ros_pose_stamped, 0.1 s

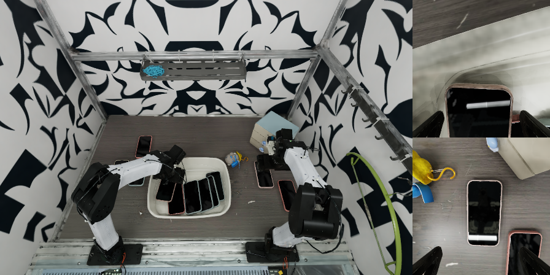R 321 -337 114, 28 3 -96, 2 -100 -3, 90. L 315 120 38, 28 8 -96, -15 -98 -12, 90. Camera -128 -42 885, 63 -1 -78, -2 -100 0
right_pose: {position: {x: 0.3214, y: -0.3373, z: 0.1137}, orientation: {x: -0.990, y: -0.006, z: -0.141, w: 0.014}}
right_gripper: {position: 0.0900}
left_pose: {position: {x: 0.3149, y: 0.1198, z: 0.0376}, orientation: {x: -0.986, y: 0.086, z: -0.137, w: 0.050}}
left_gripper: {position: 0.0903}

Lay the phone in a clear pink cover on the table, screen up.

right_pose: {position: {x: 0.3213, y: -0.3372, z: 0.1137}, orientation: {x: -0.990, y: -0.006, z: -0.141, w: 0.014}}
right_gripper: {position: 0.0906}
left_pose: {position: {x: 0.3168, y: 0.1238, z: 0.0436}, orientation: {x: -0.983, y: 0.086, z: -0.149, w: 0.059}}
left_gripper: {position: 0.0902}
